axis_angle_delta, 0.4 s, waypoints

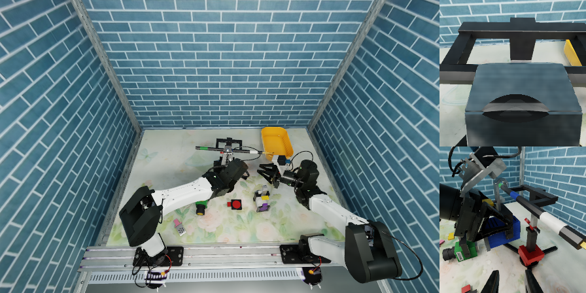R 292 -131 210, 44 89 -11, 90 -45 0, 27. L 340 15 194, 88 -6 -48, -7 -100 1, 67. Camera -127 61 877, 64 -2 -77, -2 -100 1

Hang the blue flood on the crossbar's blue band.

right position: 0.0 0.0 0.0; rotation: -0.61 -0.12 0.79 0.1; gripper: 2.7
left position: 0.2 -0.9 -0.9; rotation: 0.05 0.71 -0.70 2.1; gripper: 2.6
